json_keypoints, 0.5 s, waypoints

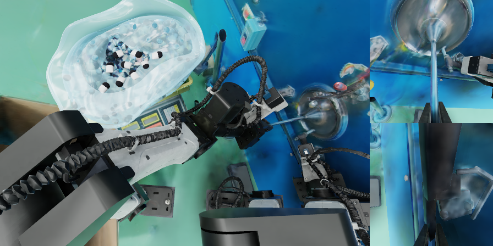R 111 -348 524, 54 -39 -75, 18 -82 55, 8. L 207 -188 616, 15 -89 -43, -92 -28 27, 8. Camera 52 -2 1071, 32 6 -95, 7 -100 -4
{"right": {"points": [46.4, -301.5, 613.4, 108.7, -336.2, 515.8, 113.6, -359.1, 531.2]}, "left": {"points": [188.6, -80.4, 667.1, 193.9, -191.5, 619.9, 219.2, -183.7, 612.4]}}

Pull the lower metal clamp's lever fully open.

{"right": {"points": [40.1, -279.0, 612.5, 100.5, -304.2, 511.4, 97.3, -323.3, 516.2]}, "left": {"points": [188.6, -80.5, 667.2, 197.5, -190.4, 618.9, 215.9, -184.7, 613.5]}}
